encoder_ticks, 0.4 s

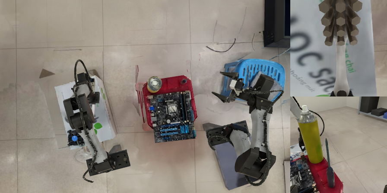R joints -32 64 34 -32 -79 -61, 254 -272 652, 59 79 -17, 80 -60 -2, 92. L joints 4 148 80 -37 -4 17, 329 346 279, -26 6 -96, -23 -97 1, 11. Camera 230 64 1794, 4 -1 -100, -24 -97 0
1684,2779,2437,1679,1145,1352,92,2092,3733,2959,1630,2000,2244,11

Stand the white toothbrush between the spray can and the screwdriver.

1684,2779,2437,1679,1146,1352,93,2092,3725,2964,1631,1999,2244,5
